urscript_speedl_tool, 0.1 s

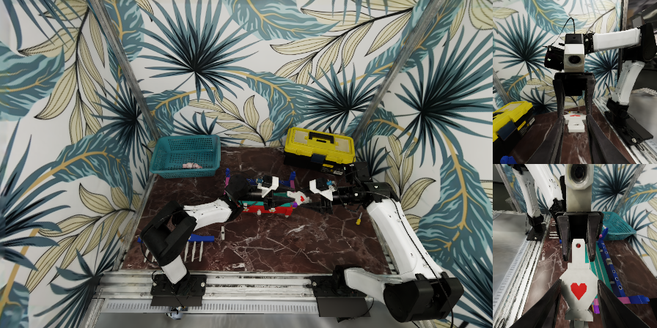R 212 603 339, -89 44 16, 11 -15 98, 51. L 164 585 342, 98 -17 -13, -11 15 -98, 32. Camera 893, 2 78 63, 100 -2 0

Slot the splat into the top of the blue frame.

speedl(in_tool([0.000, 0.000, 0.000, 0.00, 0.00, 0.00]), a=5) # right
rq_move(229) # right
speedl(in_tool([0.000, 0.000, 0.000, 0.00, 0.00, 0.00]), a=5) # left
rq_move(255) # left
